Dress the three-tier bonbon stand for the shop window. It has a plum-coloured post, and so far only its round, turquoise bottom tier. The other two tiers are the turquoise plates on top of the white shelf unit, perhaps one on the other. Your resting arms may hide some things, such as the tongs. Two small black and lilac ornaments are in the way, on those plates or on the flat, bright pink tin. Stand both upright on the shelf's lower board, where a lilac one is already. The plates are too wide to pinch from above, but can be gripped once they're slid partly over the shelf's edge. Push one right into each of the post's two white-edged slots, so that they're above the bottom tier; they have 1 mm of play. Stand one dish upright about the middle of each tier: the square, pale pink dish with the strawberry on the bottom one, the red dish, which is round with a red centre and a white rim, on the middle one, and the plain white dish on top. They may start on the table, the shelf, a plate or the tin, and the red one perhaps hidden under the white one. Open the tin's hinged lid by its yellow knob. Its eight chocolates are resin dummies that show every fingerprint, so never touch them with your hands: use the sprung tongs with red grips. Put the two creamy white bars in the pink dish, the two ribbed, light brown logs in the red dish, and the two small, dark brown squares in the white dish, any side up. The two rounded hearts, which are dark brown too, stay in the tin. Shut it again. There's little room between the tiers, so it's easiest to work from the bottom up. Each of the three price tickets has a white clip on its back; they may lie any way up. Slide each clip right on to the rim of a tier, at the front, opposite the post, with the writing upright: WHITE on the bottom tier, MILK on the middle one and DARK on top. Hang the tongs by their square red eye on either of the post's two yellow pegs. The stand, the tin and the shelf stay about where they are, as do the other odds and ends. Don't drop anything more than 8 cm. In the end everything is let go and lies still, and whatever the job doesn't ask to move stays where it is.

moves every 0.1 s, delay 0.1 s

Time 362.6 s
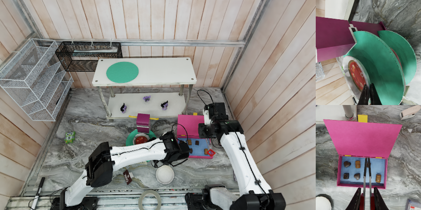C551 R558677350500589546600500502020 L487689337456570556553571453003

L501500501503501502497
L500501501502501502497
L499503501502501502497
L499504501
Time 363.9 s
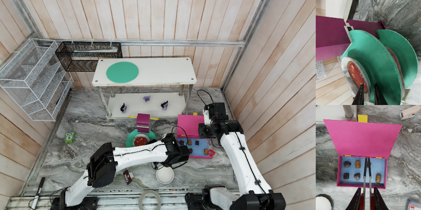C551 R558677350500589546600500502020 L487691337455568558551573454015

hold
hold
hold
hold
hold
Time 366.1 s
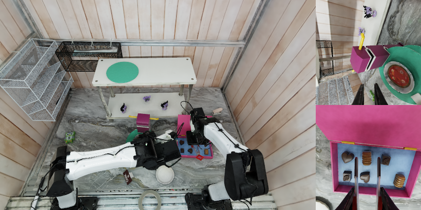C551 R548703348498598518600501504038 L488660342490551586523585452032

R499504497 L482454522510513501537
R500504497 L482454524511512500517
R501503497 L482456526512511499509
R501502498 L487465522510510499500
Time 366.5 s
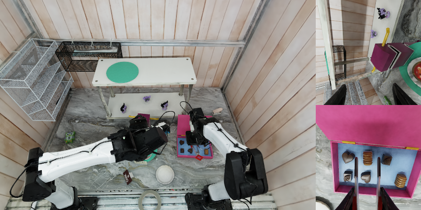C551 R548703348499599517600501504038 L480649349496543590515589458069

L489466524510511498500
L490466527511513498500
L493470522510512497500
L494465525513513497500
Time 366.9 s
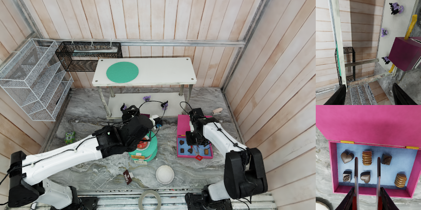C551 R548704348499599517600500503038 L473644358499538593508592463069

L496461527515516497500
L498466523514515497500
L494462526517515498500
L495458527520517498500
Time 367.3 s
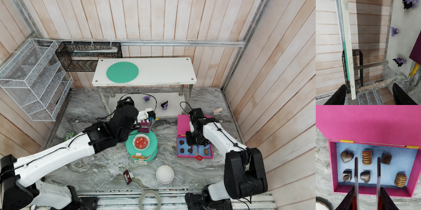C551 R548704348499599516600500503038 L469640366506531595502595469069

L497460523520516498500
L491463524519513498500
L492466521518512498500
L490469519517511498500
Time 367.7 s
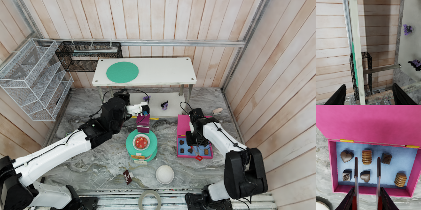C551 R548704348499599516600500503038 L465638376512522597496597478069

L491471515516509498500
L495475510513507498500
L498479506510506497500
L498484505508505497500
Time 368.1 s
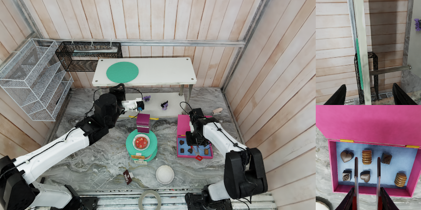C551 R548704348499599516600500503038 L460636381514517598494599484069

L497488505507504497500
L497490505507503497500
L498492504506503498500
L498492504506503498500
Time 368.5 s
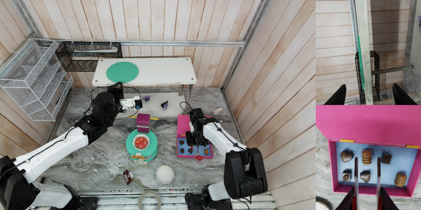C551 R548704348499599516600500503038 L458636383513516598494599484069

L498492504506503498500
L499490503506503497500
L501490502506504497500
L502488500506504497500
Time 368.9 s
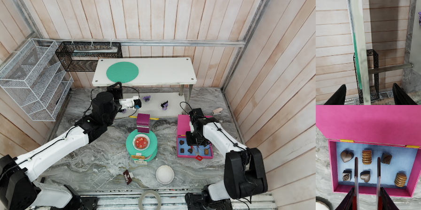C551 R548704348499599516600500503038 L457638384511517598494598484069

L503487500506504497500
L503487500506504497500
L503487500506504497500
L502488499506503497500
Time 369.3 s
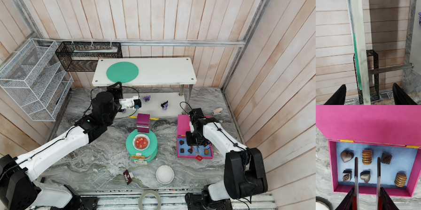C551 R548704348499599516600500503038 L457637385513516598494599484069

L501489499505502497500
L501489498504502498500
L499489499503501498500
L499492498
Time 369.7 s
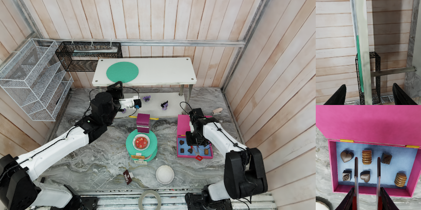C551 R548704348499599516600500503038 L458636385516513598495599488069

L498494498
L498495498
L499497498
hold
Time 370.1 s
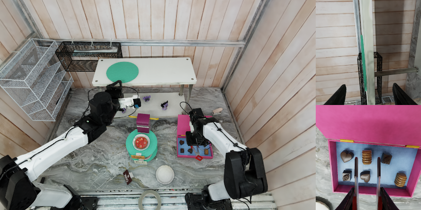C551 R548704348499599516600500503038 L458634384516512598496599489069

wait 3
R500502499498500501500
R499504498496501501500
R499505498495501501500
R498504499496501501500
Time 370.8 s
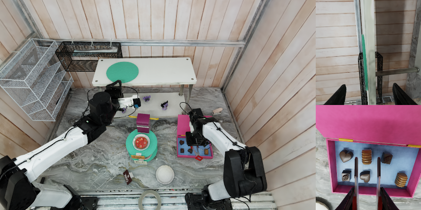C551 R548705347500599513600500503038 L458634384516511598496599489069

hold
hold
R498502502
R498506504
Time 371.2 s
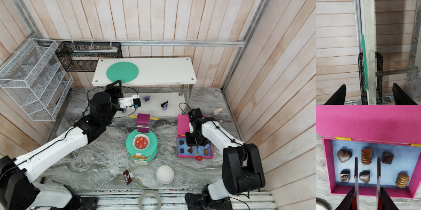C551 R548706347500599511600499503038 L458634384516511598496599489069

R498509504
R498510503
R498509502
R499511499
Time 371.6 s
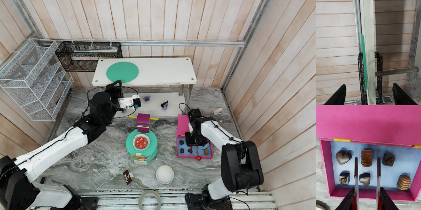C551 R548708348500599511600499503038 L458635384516512598496599489069

R499513496
R500514495
R499511497
R499508498
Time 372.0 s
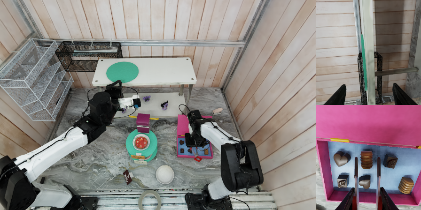C551 R548711347500599511600499503038 L458635384516512598496599489069

R499505499
R499505498499501501494
R499505497499501501494
R499505497499501501488
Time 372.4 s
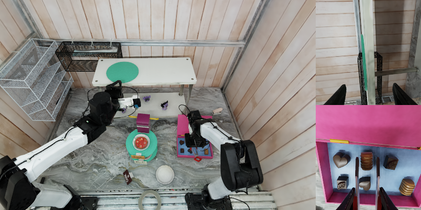C551 R548711348500599511600500503034 L458635384516512598496599489069

R500504497499501501488
R500502498499501501488
R500502498499500500494
R500502498499500500494
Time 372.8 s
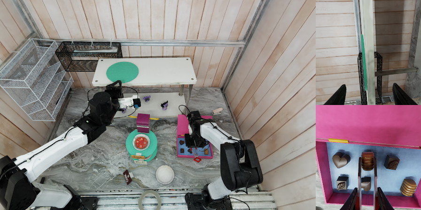C551 R548711347500599511600500503030 L458635384516512598496599489069

R500502498499500500494
R500502498499500500504
R500502498
R500502498
R500502498
R500502498
R500502498
R500502498
R501492494498500500500 L496507498496497496500
R501482491496500500500 L491514495492495492500
R499472490497500500500 L485522490487491488500
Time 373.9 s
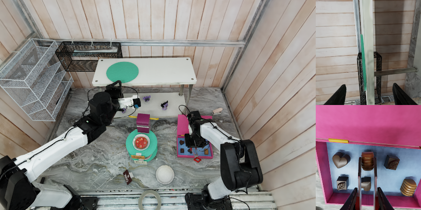C551 R548711347500599510600500503030 L457636384515514598499599486069

R498462490 L480527486484489485500
R489454492503498500500 L479526483484488484500
R481450490506497500500 L480525481485489484500
R482459489506497499500 L484522485488491488500
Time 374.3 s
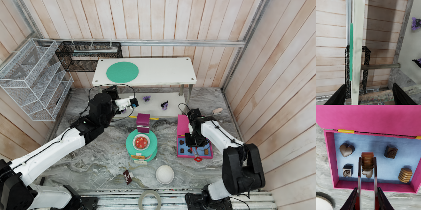C551 R545702344498600509600501505030 L452641381508526596516595473069

R481462488506497499500 L486522485488492490500
R480463489507497499500 L487523486488492491500
R477460491509496499500 L487523485488492491500
R474457493511496500500 L486521485489492490500
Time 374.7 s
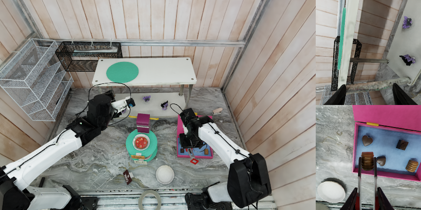C551 R536694339496599512599502511030 L449646377505535594528589465069

R474457494512496500500 L486519484490492490500
R474459494512496500500 L486518485490492490500
R473460494511496500500 L487520485489492491500
R472460494512496500500 L487522485489492491500
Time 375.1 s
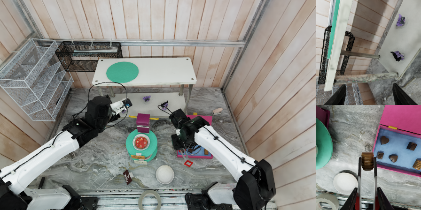C551 R525686335493598519598503520030 L446649373503542591540582460069

R471460495512495501500 L487521484489493491500
R469464495511495501500 L487519484489493491500
R468467497510494501500 L487519485489493490500
R466470498509494500500 L488520485489493491500
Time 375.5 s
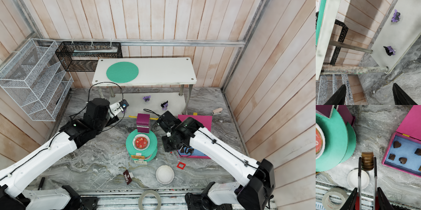C551 R513677331488596525595503530030 L443653369501550587551574457069

R476477501508496500500 L491517488491495493500
R474481502507495500500 L491516487491495493500
R471483502506494500500 L490516487490494492500
R461483502506491501500 L489517486490493491500
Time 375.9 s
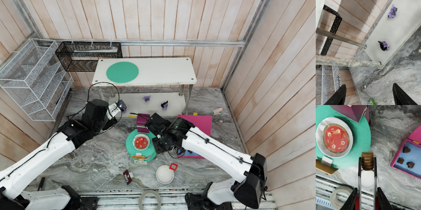C551 R503674329487596526593503538030 L441657367500557582559566454069

R458490503505491501500 L488517484489493490500
R459496505503491500500 L489517483489493489500
R461499507503492500500 L489516484489493490500
R465502509502493500500 L489519482487492489500
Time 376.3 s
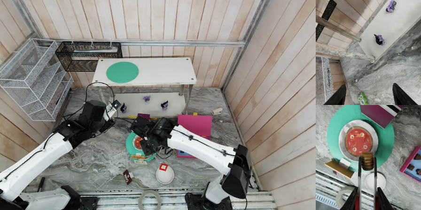C551 R490677329487596523589501546030 L438660363500563577569556454069

R470505508502493500500 L488522480486491488500
R479499507503494501500 L488522478485490487500
R486492506504496502500 L488522477484490486500
R490486505504497503500 L488524476483490486500
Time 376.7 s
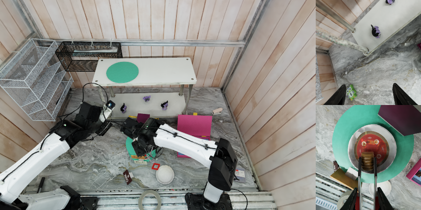C551 R485682329490597520587499549030 L434664359502572570580541456069

R492484506504497504500 L488525476483490486500
R493486505504497503500 L489525475483490486500
R494487505504497503500 L490525474483490486500
R495488504504498502500 L490525474482490487500
